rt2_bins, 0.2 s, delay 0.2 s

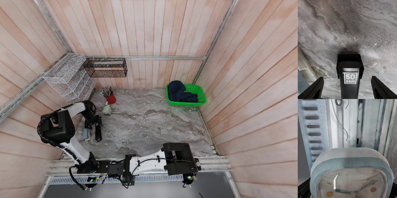R -18 63 29, 1 15 -99, 100 1 1, 106. L 277 372 35, -18 -7 -98, 36 -93 0, 74. Camera -46 -59 799, 62 -1 -78, -2 -100 0

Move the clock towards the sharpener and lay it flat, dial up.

0 128 128 128 128 129 128 0 127 128 145 133 113 123 77
